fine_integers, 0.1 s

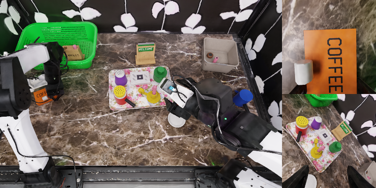R 262 -114 220, 71 44 -55, 69 -56 45, 65. L 365 392 17, -18 34 -92, 89 45 -1, 76. Camera -3 -2 719, 45 -1 -89, 0 -100 1
26159,-11446,21959,23313,14687,14853,6528,36536,39239,1687,-14633,-23769,-2803,7618

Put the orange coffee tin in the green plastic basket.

26151,-11447,21934,23326,14691,14827,6620,36502,39238,1653,-14633,-23769,-2803,5038
